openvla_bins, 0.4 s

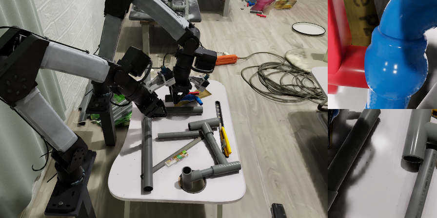R -12 0 877, 58 42 70, 45 55 -71, 57. L 41 -40 1022, -20 78 59, 24 62 -74, 33. Camera 653, 0 -77 -64

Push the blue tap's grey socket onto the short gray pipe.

143 122 158 130 162 145 157 150 121 113 130 148 116 1
